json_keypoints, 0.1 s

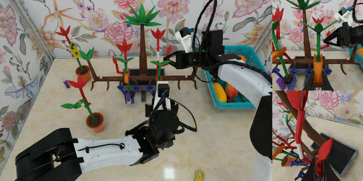R 525 -84 209, 45 80 -39, 63 -60 -49, 9. L 357 -44 219, 100 1 -2, 1 -100 -1, 13. Camera -2 -1 710, 59 7 -80, 4 -100 -5
{"right": {"points": [470.8, -179.4, 256.6, 516.2, -74.9, 216.4, 534.4, -92.3, 202.1]}, "left": {"points": [236.7, -44.3, 221.4, 356.7, -60.3, 218.7, 356.5, -26.9, 218.9]}}

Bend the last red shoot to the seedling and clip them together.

{"right": {"points": [440.8, -178.1, 269.3, 504.4, -78.1, 248.2, 519.2, -90.5, 243.2]}, "left": {"points": [236.7, -44.3, 221.4, 356.7, -53.6, 218.7, 356.6, -33.6, 218.8]}}
